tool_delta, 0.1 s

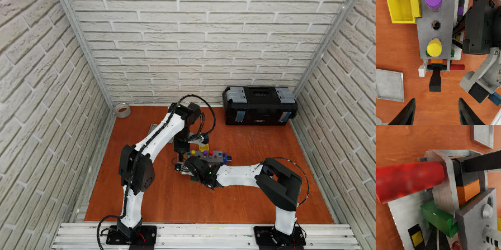R 38 857 420, -23 73 64, 18 -62 77, 3. L -23 726 447, -3 100 4, 0 4 -100, 53. Camera 895, 1 78 62, 100 -1 0

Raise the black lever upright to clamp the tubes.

R503492500503501500501 L497496489505500500501
